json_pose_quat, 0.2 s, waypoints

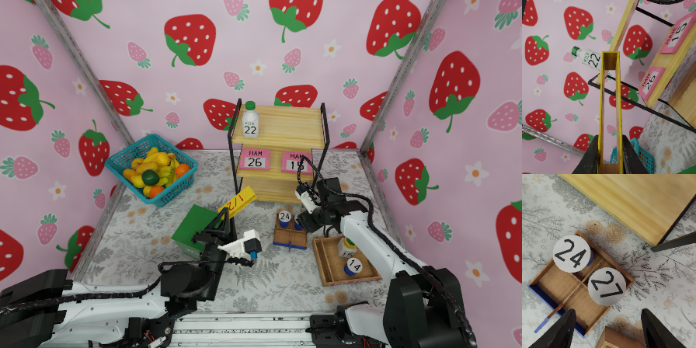R 314 -221 101, 42 25 -87, 52 -85 1, 59. L 230 28 287, 96 -22 15, 6 -39 -92, 17. Camera -52 -59 791, 63 0 -77, -1 -100 0
{"right": {"position": [0.314, -0.221, 0.101], "rotation": [0.064, -0.932, -0.263, -0.242], "gripper": 0.059}, "left": {"position": [0.230, 0.028, 0.287], "rotation": [0.352, -0.494, 0.423, -0.673], "gripper": 0.017}}

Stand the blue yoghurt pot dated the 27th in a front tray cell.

{"right": {"position": [0.315, -0.222, 0.101], "rotation": [0.067, -0.933, -0.261, -0.238], "gripper": 0.060}, "left": {"position": [0.227, 0.024, 0.297], "rotation": [0.335, -0.488, 0.415, -0.691], "gripper": 0.000}}
